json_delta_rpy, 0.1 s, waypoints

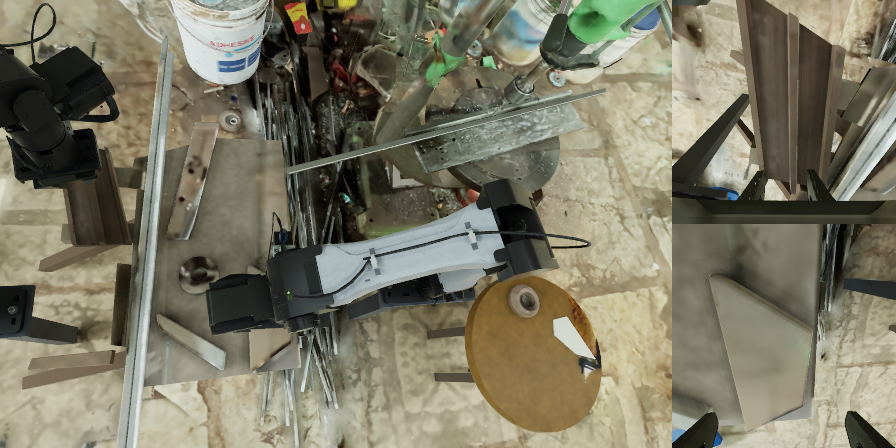R -39 -89 71, 0 -5 -100, -4 -100 5, 92. L 191 224 81, -1 2 -100, 23 -97 -2, 33. Camera -113 -1 747, 30 -27 -91, -10 -96 25

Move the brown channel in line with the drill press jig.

{"right": {"position": {"x": -3.2, "y": 7.8, "z": 4.8}, "rotation": {"roll": 1.5, "pitch": -0.3, "yaw": -0.5}}, "left": {"position": {"x": 0.1, "y": 0.4, "z": 0.0}, "rotation": {"roll": -0.1, "pitch": 0.1, "yaw": -0.1}, "grip": 0.35}}
